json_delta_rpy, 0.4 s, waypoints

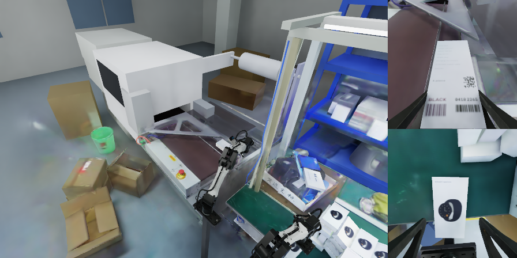R 207 -265 86, 28 -3 -96, -10 -100 0, 94. L 496 467 115, 9 82 -57, 100 -8 4, 81. Camera -572 -286 1244, 53 61 -59, 75 -66 0

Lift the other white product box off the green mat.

{"right": {"position": {"x": -4.2, "y": 0.4, "z": -2.2}, "rotation": {"roll": 0.1, "pitch": 1.5, "yaw": -0.1}}, "left": {"position": {"x": -1.6, "y": -1.3, "z": -0.4}, "rotation": {"roll": 0.0, "pitch": 0.7, "yaw": -0.1}, "grip": 0.62}}
